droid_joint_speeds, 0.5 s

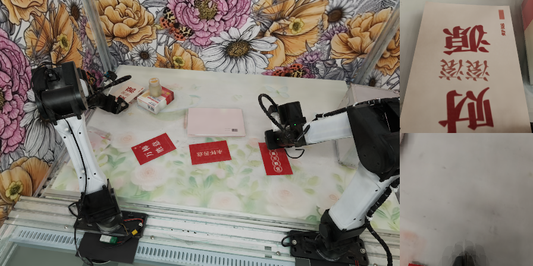R joints 21 97 42 2 1 1, 363 -178 15, 56 19 -81, 32 -95 0, 5. L joints 28 123 76 -9 36 40, 485 447 29, 68 -31 -66, -40 -92 1, 89. Camera -246 20 723, 65 7 -76, 11 -99 0

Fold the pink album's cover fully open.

[0.00, 0.00, 0.00, -0.01, -0.01, -0.01, 0.95, 0.00, 0.00, 0.00, 0.00, 0.00, 0.00, 0.12]
